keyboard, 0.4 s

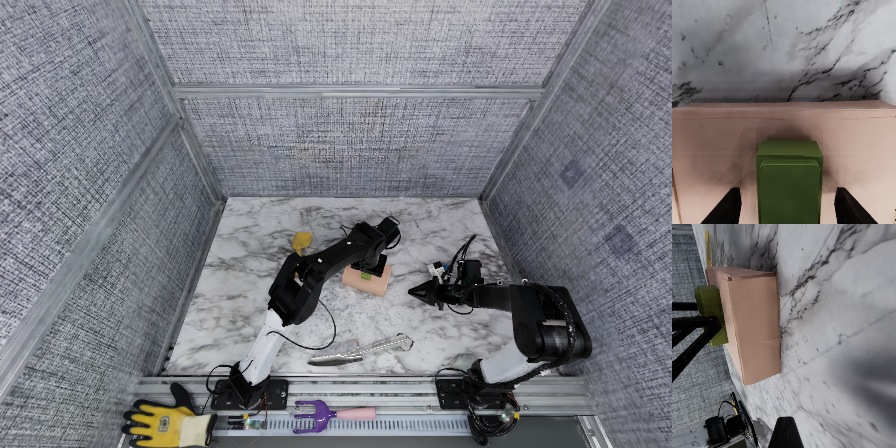R 247 840 405, -83 49 28, 45 87 -18, 0. L 107 821 479, 7 98 21, 94 0 -34, 55. Camera 881, 0 77 64, 100 0 0

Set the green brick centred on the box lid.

L> a2 r26 s7
